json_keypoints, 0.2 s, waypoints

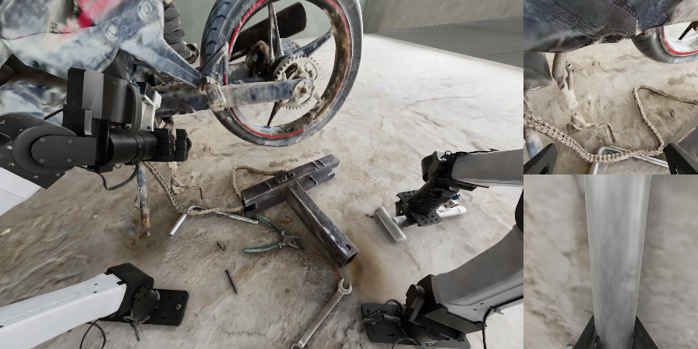R 266 -404 16, 12 -2 -99, -97 -22 -11, 28. L 275 257 293, 83 1 -56, 0 -100 -2, 94. Camera -86 1 554, 71 7 -70, 6 -100 -3
{"right": {"points": [252.0, -401.9, 135.4, 289.2, -398.8, 18.8, 242.5, -409.5, 13.6]}, "left": {"points": [175.6, 255.0, 360.2, 274.9, 199.4, 291.5, 274.5, 313.9, 293.7]}}

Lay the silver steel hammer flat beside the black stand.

{"right": {"points": [260.1, -396.0, 182.9, 291.3, -400.6, 66.7, 272.1, -405.1, 63.5]}, "left": {"points": [175.6, 255.1, 360.3, 275.0, 199.5, 291.6, 274.6, 314.0, 293.8]}}
